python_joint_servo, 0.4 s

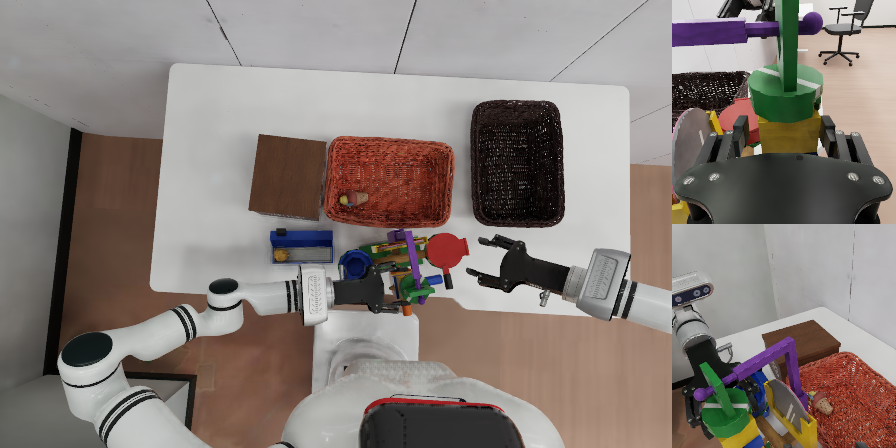R joints 11 44 55 109 147 -39 101, 281 -144 269, 24 78 -57, 92 -38 -13, 55. L joints -25 -75 -18 -93 -10 -37 153, 219 -7 218, 12 -97 -22, -99 -11 -5, 58. Camera 275 115 955, 8 1 -100, 5 -100 -1
right.servo_j([0.185, 0.769, 0.963, 1.898, 2.564, -0.689, 1.764])
right.gripper.move(0.055)
left.servo_j([-0.441, -1.303, -0.311, -1.629, -0.175, -0.646, 2.674])
left.gripper.move(0.058)

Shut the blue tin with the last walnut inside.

left.servo_j([-0.386, -1.117, -0.314, -1.712, -0.209, -0.680, 2.627])
left.gripper.move(0.059)
